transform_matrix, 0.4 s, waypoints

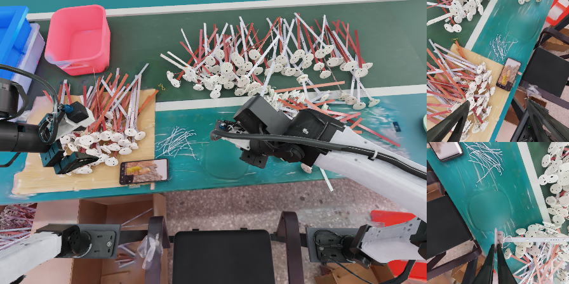R 257 -81 157, 28 25 -93, 92 -35 19, 3. L 239 321 218, 25 -46 -85, -86 -50 1, 91. Camera 49 3 708, 37 1 -93, 2 -100 0
right matrix: 0.277 0.919 0.281 0.257 0.905 -0.347 0.246 -0.081 0.323 0.186 -0.928 0.157; gripper: 0.003
left matrix: 0.435 -0.865 0.252 0.239 -0.735 -0.502 -0.456 0.321 0.521 0.014 -0.854 0.218; gripper: 0.091

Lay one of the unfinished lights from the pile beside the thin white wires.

right matrix: -0.019 0.983 0.183 0.229 0.945 -0.042 0.325 0.006 0.327 0.179 -0.928 0.141; gripper: 0.000
left matrix: 0.435 -0.864 0.253 0.239 -0.734 -0.503 -0.456 0.321 0.521 0.012 -0.853 0.218; gripper: 0.092
